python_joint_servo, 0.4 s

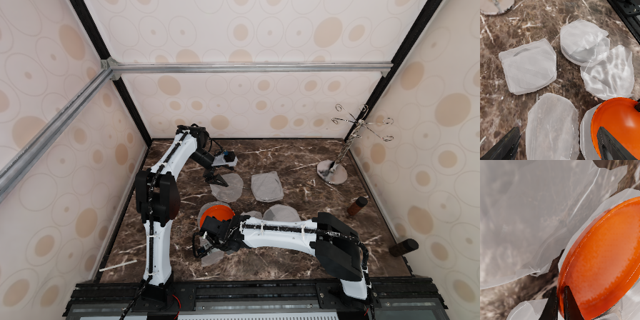R joints 72 119 87 -42 18 -51, 193 103 40, 36 14 -92, 80 47 38, 4. L joints -11 128 119 -86 48 96, 384 99 159, -20 -72 -67, -97 26 1, 80. Camera -58 62 795, 64 -1 -77, -1 -100 1
right.servo_j([1.248, 2.082, 1.511, -0.738, 0.308, -0.889])
right.gripper.move(0.004)
left.servo_j([-0.192, 2.235, 2.074, -1.493, 0.839, 1.679])
left.gripper.move(0.080)

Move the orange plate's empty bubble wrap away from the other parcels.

right.servo_j([1.261, 1.969, 1.605, -0.869, 0.318, -0.879])
right.gripper.move(0.000)
